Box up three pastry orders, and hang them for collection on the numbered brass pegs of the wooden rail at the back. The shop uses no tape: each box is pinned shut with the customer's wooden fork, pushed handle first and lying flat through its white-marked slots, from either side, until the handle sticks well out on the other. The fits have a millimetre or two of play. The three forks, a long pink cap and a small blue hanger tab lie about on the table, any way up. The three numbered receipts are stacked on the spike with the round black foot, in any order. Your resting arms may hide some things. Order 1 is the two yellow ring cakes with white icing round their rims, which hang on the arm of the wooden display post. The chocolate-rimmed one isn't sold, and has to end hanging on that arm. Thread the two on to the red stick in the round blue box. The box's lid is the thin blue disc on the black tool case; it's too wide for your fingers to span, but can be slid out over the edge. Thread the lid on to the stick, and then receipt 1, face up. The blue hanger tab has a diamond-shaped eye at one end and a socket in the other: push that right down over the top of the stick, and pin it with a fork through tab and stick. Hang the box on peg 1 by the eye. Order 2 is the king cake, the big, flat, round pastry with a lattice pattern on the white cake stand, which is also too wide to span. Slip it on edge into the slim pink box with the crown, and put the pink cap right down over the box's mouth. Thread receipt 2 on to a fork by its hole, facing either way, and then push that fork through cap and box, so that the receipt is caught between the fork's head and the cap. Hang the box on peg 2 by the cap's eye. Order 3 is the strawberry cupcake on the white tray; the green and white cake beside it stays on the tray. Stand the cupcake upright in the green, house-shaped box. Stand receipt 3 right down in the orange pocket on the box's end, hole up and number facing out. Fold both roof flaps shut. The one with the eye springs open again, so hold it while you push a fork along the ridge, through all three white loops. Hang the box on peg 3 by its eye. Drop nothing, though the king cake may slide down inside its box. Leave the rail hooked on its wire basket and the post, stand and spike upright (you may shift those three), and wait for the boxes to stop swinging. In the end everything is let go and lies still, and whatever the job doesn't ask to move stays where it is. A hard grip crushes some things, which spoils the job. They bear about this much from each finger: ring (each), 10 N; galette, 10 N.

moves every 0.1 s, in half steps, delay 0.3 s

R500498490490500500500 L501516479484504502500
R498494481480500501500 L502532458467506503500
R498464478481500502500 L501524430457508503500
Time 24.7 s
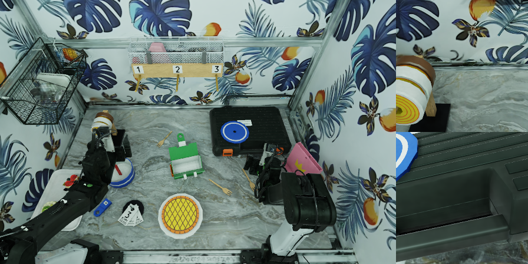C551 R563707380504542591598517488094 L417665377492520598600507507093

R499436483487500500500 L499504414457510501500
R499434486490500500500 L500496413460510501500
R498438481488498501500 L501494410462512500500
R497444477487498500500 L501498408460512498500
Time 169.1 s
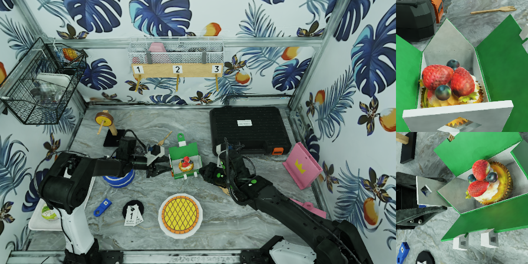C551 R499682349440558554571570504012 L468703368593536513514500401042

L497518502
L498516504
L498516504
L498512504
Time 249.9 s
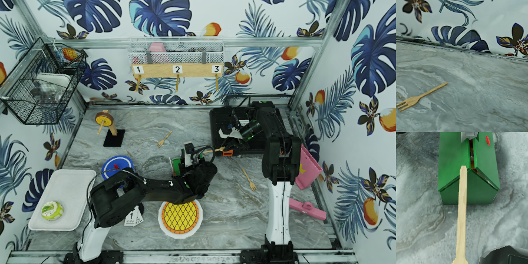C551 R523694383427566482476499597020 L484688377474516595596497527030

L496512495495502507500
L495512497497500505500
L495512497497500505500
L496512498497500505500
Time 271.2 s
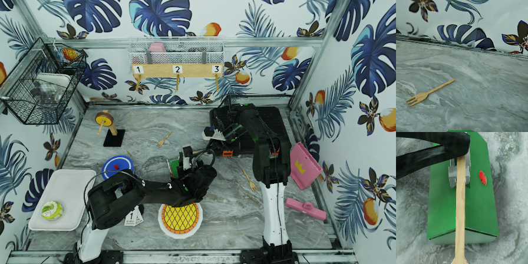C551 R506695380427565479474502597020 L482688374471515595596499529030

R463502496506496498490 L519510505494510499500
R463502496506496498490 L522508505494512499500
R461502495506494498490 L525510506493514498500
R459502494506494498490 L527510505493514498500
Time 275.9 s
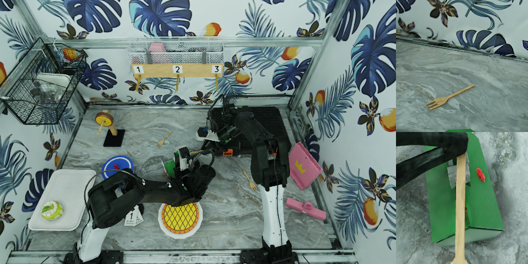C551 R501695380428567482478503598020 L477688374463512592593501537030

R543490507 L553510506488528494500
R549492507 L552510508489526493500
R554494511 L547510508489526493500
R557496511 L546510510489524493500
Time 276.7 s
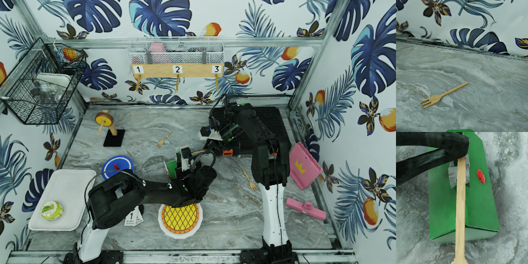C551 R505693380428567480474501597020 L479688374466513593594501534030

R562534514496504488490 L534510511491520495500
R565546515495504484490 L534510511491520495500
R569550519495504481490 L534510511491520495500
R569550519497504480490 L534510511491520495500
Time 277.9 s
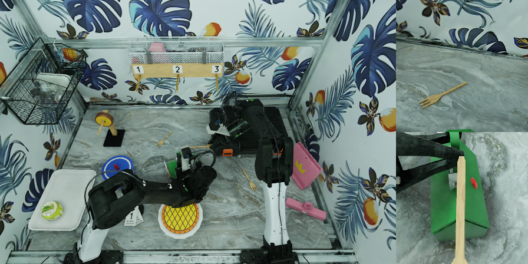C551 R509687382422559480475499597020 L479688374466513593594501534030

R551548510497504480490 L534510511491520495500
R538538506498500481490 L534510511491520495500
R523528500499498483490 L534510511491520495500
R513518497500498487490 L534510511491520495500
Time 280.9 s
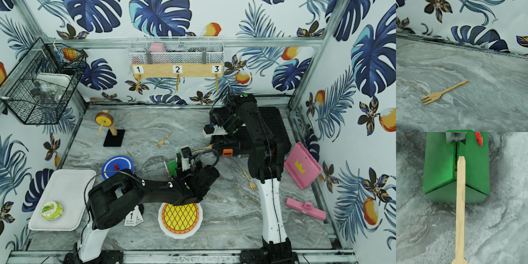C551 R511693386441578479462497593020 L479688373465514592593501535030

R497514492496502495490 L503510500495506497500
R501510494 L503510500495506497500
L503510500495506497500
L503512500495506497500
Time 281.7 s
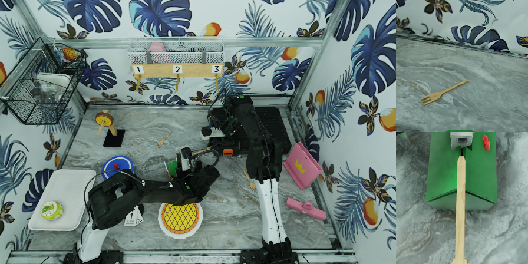C551 R509695384442578476462500592020 L479688373465514592593500536030

R501494502 L503512500495506497500
R501494502 L503510500495506497500
R501494502 L503510500495506497500
R501494502 L503512500495506497500
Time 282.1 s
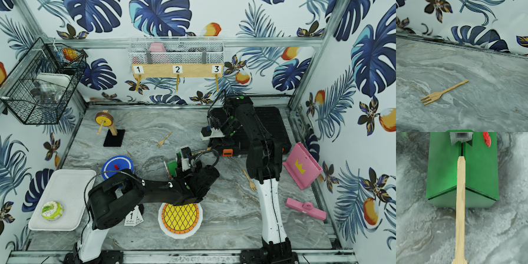C551 R510696384442578476463501593020 L479688373465514592593500536030

R501494502 L503510500495506497500
R500496500 L503510500495506497500
L503512500495506497500
L503510500495506497500
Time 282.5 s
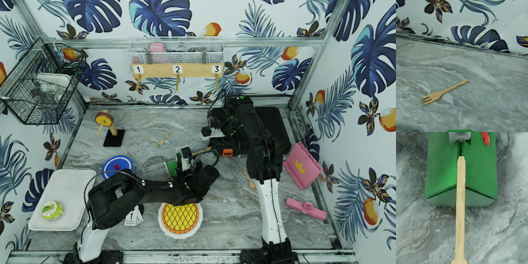C551 R510695384443579477463500593020 L479688373465514592593500536030

R497496500 L503510500495506497500
R496496501 L503510500495506497500
R493496498 L503512500495506497500
R490496497 L503510500495506497500
R488494497 L503510500495506497500
R486496496 L503510500495506497500
R488498494 L503510500495506497500
R491500495 L503510500495506497500
R492502496 L503510500495506497500
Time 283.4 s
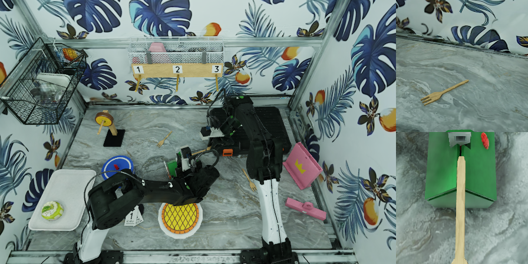C551 R509695384443579477463500593020 L479688373465514592593500536030

R493502498 L503510500495506497500
R494504499 L503510500495506497500
R494504499 L503512500495506497500
R496504498 L503510500495506497500
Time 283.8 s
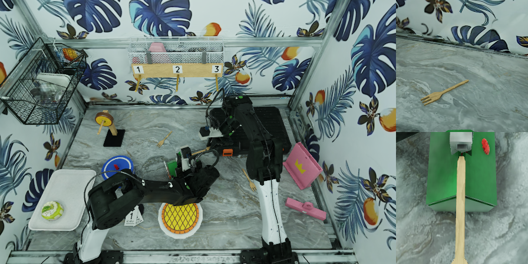C551 R508694384443579477463499593020 L479688373465514592593500536030

R496504498 L503510500495506497500
R496502498 L503510500495506497500
L503510500495506497500
L503510500495506497500
L503510500495506497500
L503510500495506497500
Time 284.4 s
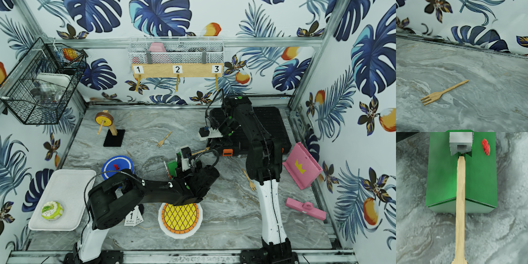C551 R507695383443579477463500593020 L479688373465514592593500536030

L503510500495506497500
L503510500495506497500
R498500501 L503510500495506497500
R496500501 L503512500495506497500
R492498499 L503510500495506497500
R489498499 L503510500495506497500
R486500498 L503510500495506497500
R486500498 L503512500495506497500
R488500497 L503510500495506497500
R489500496 L503510500495506497500
R492498496 L503512500493506498500
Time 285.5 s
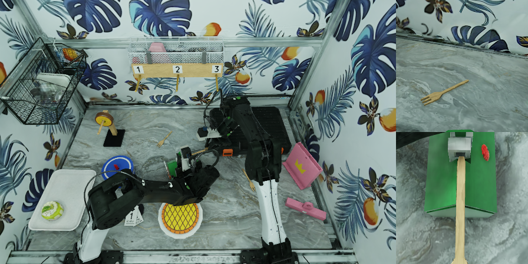C551 R506695383443579477462500593020 L479688373465514593593500536030

R493498495 L503512500495506497500
R495498497 L503510500495506497500
R496498498 L503510500493506498500
L503510500495506497500
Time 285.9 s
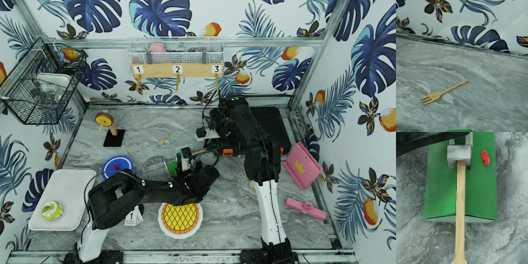C551 R504695382443579477462500593020 L479688373465514592593500536030

L503510500493506498500
L503510500493506498500
L503510500493506498500
L503510500493506498500
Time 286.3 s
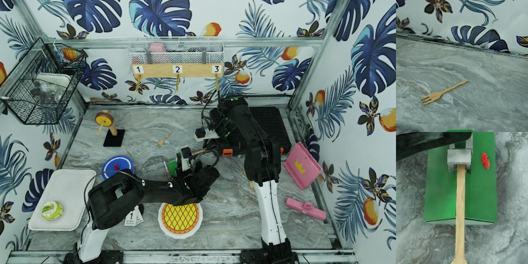C551 R504695382443579477463500593020 L479688373465514592593500536030

L503510500493506498500
L503510500493506498500
L503510500493506498500
L503512500493506498500
L503510500493506498500
L503510500493506498500
R498500501 L503510500493506498500
R496500501 L503512500493506498500
R492500499 L503510500493506498500
R489500499 L503510500493506498500
R489500499 L503510500493506498500
R489500499 L503510500493506498500
R490500497 L503512500493506498500
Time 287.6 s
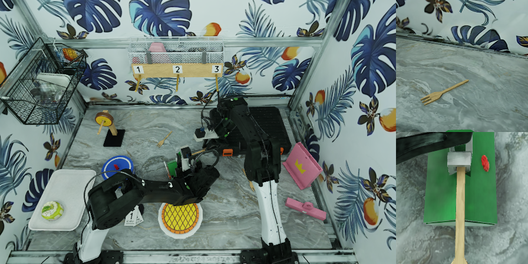C551 R503695382443578477462500593020 L479688373465514592593500535030

R490500497 L504510502493506498500
R492500496 L504510502493506498500
R493500498 L503510500493506498500
L503510500493506498500
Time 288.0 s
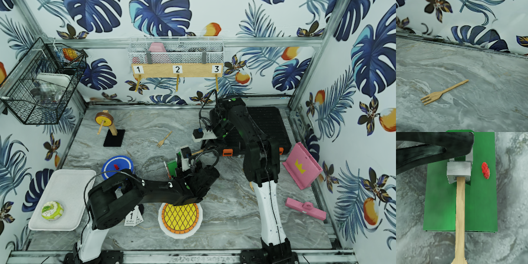C551 R501695381443578477462500593020 L479688373465514592593500535030

L503510500493506498500
L503510500493506498500
L503510500493506498500
L504510502493506498500
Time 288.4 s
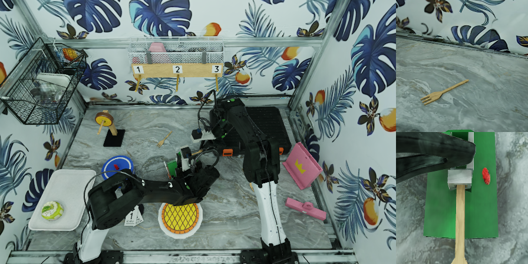C551 R500694381442578477463500593020 L479688373465514592593500535030

L504510502493506498500
L504510502493506498500
L504510502493506498500
L504510502493506498500
L504510502493506498500
L504510502493506498500
L504510502493506498500
L504510502493506498500
R497500500 L502510503493506498500
R493500501 L504510502493506498500
R489502499 L504512502493506498500
R485500497 L504510502495506497500
R485500497 L504510502493506498500
R485500497 L504510502495506497500
R485498497 L504510502495506497500
R485498497 L502510503495506497500
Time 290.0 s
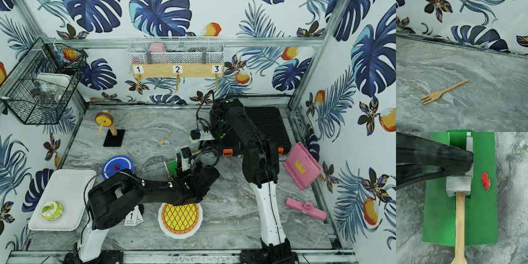C551 R498695380443578476462500593020 L479688373465515592593500535030

R483498495 L504510502495506497500
R483498495 L504510502495506497500
R483500495 L504510502495506497500
R485500497 L502510503495506497500
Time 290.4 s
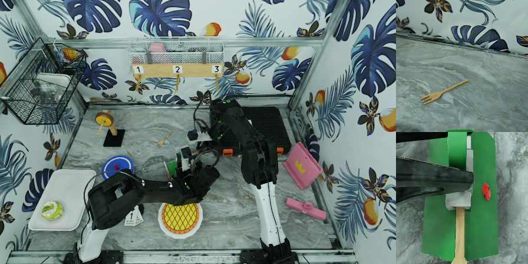C551 R496695379443579476462500593020 L479688373465515592593500535030

R482500496 L504510502495506497500
R482498496501502502490 L504510502495506497500
R486498498 L504510502495506497500
R486498498 L502510503495506497500
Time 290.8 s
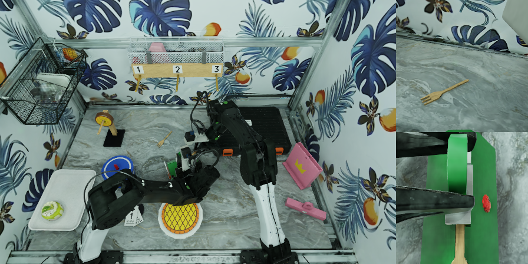C551 R493695378443579477462500593020 L479688373465515592593500535030

R486500498 L504510502495506497500
R483500498 L504510502495506497500
R486498498 L502512503495506497500
R488498497 L504510502495506497500
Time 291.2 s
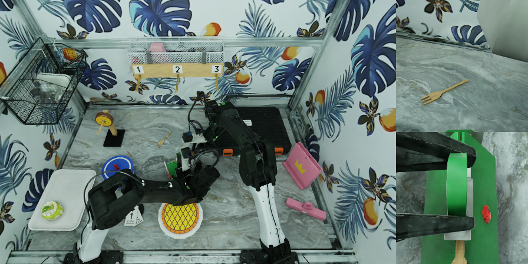C551 R491695377443579477463500593020 L479688373465515592593500535030

R490498497 L504510502495506497500
R494498499 L502510503495506497500
R497498500 L502510503495506497500
L504510502495506497500
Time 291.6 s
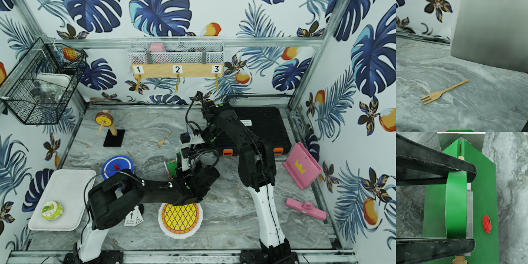C551 R489695376442578477463500593020 L479688373465514592593500535030

L504510502495506497500
L504510502495506497500
L502510503495506497500
L504510502495506497500
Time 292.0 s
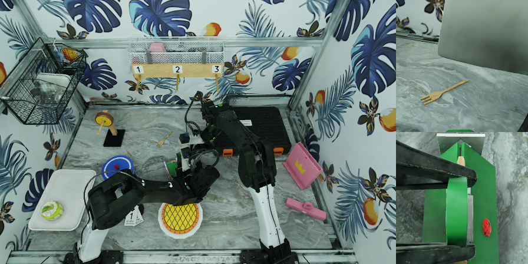C551 R489695376442578478463499593020 L479688373465514593594500535030

L504510502495506497500
L504510502493506498500
L502510503495506497500
L502510503495506497500
L502510503495506497500
L504510502495506497500
R500500500500500500517 L502510503493506498522
R500500500499500498517 L504510502495506497522
R500500500499500498512 L504500505499502493514
L510486510503502488500
L510486510503504488500
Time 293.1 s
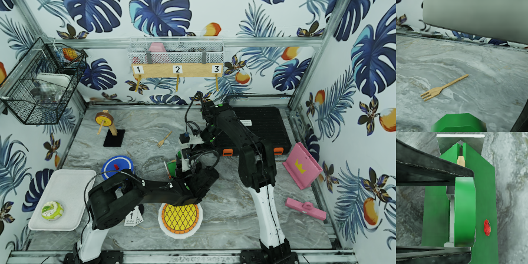C551 R489695376442578478463499593035 L478692372465516592594506534050

L512486509501504489500
R506496495492498496500 L504484489501500494500
R514494489485498494500 L495482471500496500500
R510472497490504497500 L492480458499494506500
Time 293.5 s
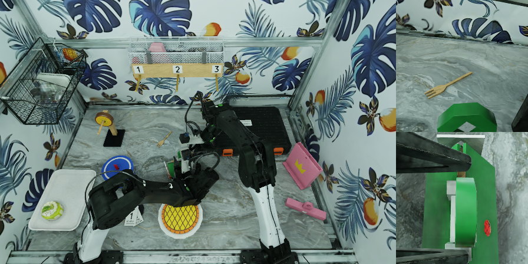C551 R489694376442578478463499593035 L479692372465516592594505534050

R507466502494512502500 L495478445499494511500
R503464510499516506500 L493476447501494512500
R496448518507526512500 L495444455502500496500
R489428524516536518500 L499420463499508480500
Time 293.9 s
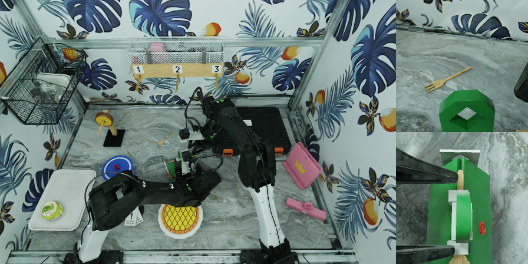C551 R489688376442578478464500593035 L479694367466521592594510532051

R491430515515544519500 L473414465493512478500
R493438513512548519500 L447406465488514479500
R494460515510542515500 L443414476492512481500
R492470516507538515517 L440428482490512487500
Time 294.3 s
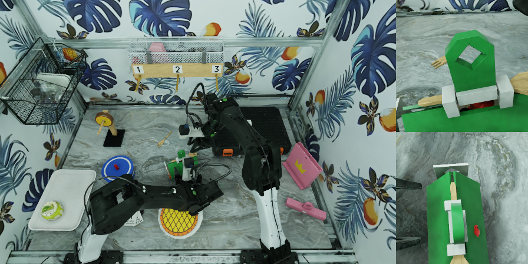C551 R489679375436576489478496597035 L478695360471532590595517525051

R493476513506538513517 L434440484488512491500
R493476508507538512509 L426444484487510493500
R495468507510540513500 L422440482487512490500
R496464511513542513500 L424440481487512490500
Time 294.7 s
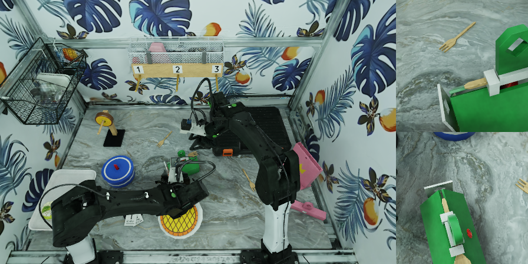C551 R489673373430571503497494600051 L468691353480547586598517513051

R497466515511542511500 L427446481488512491500
R498472517511544511500 L428448480485514491500
R498476517513546513500 L425452480482516494500
R501482517511544511500 L432454482487516493500
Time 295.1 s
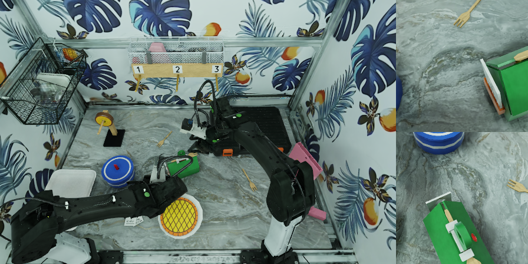C551 R489667369428567516515493599051 L455689347487561578598517503051

R501480517514546512500 L435446482487518490500
R502476522516548513500 L435442480486522488500
R503482520514546512500 L439438484489520489500
R505480522516546513500 L436434487493518488500
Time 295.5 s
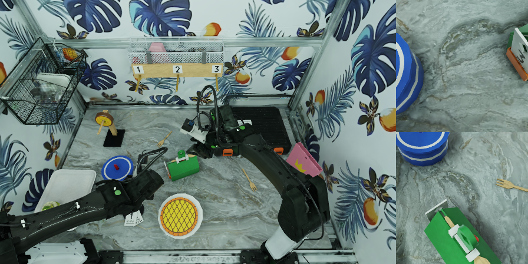C551 R488665366429564529533493594051 L443687342496574568599514491051

R506482523517546515500 L436432490496518488500
R506486521517546515500 L433424496502514486500
R508486517518554516500 L437420501507512487500
R510486515518560519500 L442422505511512491500
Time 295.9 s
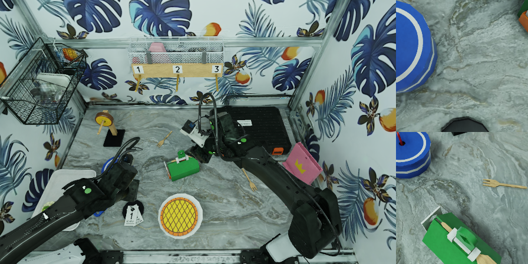C551 R488664363433561543549493587051 L431684337504584554598506483051

R511490511520564522500 L452430510513510494500
R514490514521568524500 L460436514517508499500
R517494515520570525500 L469438519521502501500
R518494514521572527500 L473438527525496503500
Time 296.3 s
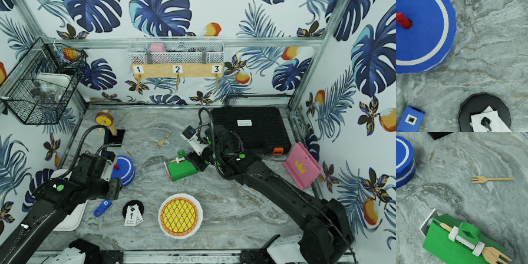C551 R488666359440557557566494575051 L420680335511588546598498481051

R518494514521570527500 L478440530529494505500
R516494510521566527500 L482444532529494505500
R506494518519550524500 L482446532528494506500
R500498523516534518500 L482446532529492508500
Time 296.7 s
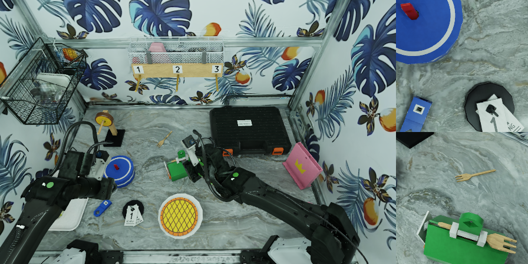C551 R487670355453551572583496556051 L418678333514589543598495479051

R494506525513524513500 L480446533531492506500
R496506521512516509500 L482446535531492506500
R496506521511514507500 L482450532528492506500
R499508524509512505500 L485462527522492505500
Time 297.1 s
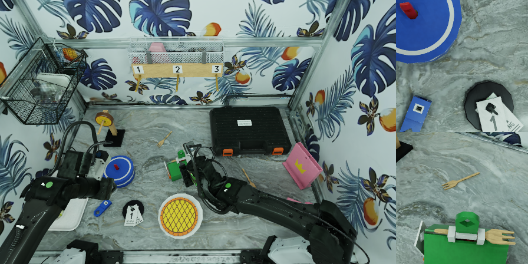C551 R486671354461545580590500543051 L418678333515589543597495478051

R498512527508512504500 L489478519514494504500
R500514526507510502500 L492494509505496503500
R503508523508510504500 L495498504
R506506523510510503500
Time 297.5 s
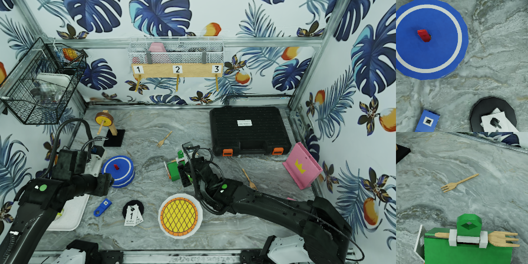C551 R485673355462544581591500542051 L416672337512584553598499480051

R507510525508510501500
R509510524507510499500
R509510521506510501500
R510504520507510502500
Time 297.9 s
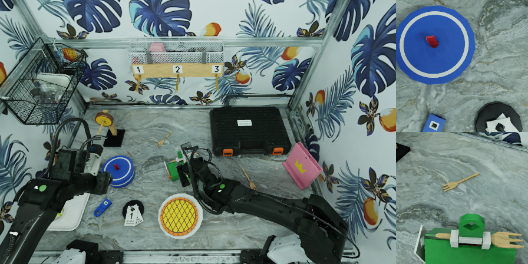C551 R484674355462544581591500542051 L416672338510583555598500481051

R510502520507510502500
R510504520508510501500
R510504520508510501500 L502504499
R509502518506510501500 L502504499
R506496513506508501500 L502504499
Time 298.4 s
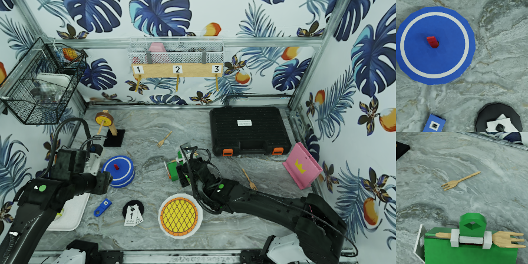C551 R484675356462544581591500542051 L416671338510583555598500481051

R502492509505504503500 L502504499
R501490504
R498496501
hold
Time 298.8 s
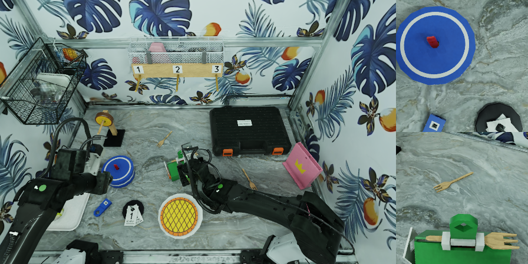C551 R485676358465543584592499538051 L416671338510583555598500481051

hold
R500504497
R500504497
hold
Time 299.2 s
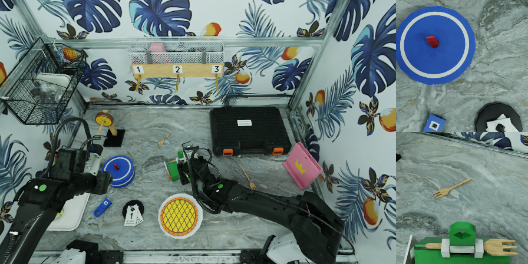C551 R485675358465541584593500538051 L416671338510583555598500481051

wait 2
R490496510502498503500
R479492522505496506500
R474512538504498505500
R472530548
R471530551502498503500
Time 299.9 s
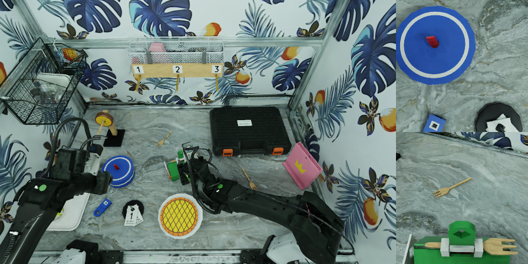C551 R484675359465541584592500538051 L416671338510583555598500481051

R470518549505498506500
R471498541506496508500
R470488536507496509500
R473486534506498511500
